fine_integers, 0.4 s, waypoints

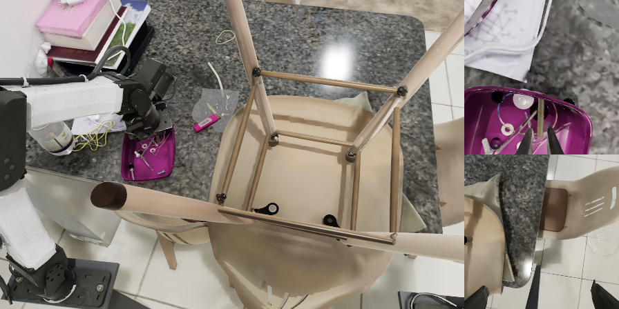R 276 -438 315, 50 2 -87, 2 -100 -1, 92. L 379 283 43, 36 14 -92, 42 -91 2, 12. Camera -93 -4 707, 53 10 -84, 11 -99 -5
27602,-43831,31542,-30192,-200,-8026,9180,37917,28336,4322,-29463,-6556,-5941,1184

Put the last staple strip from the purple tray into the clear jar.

27610,-43824,31560,-30185,-202,-8040,9180,37843,28342,3187,-29160,-6356,-5737,1200
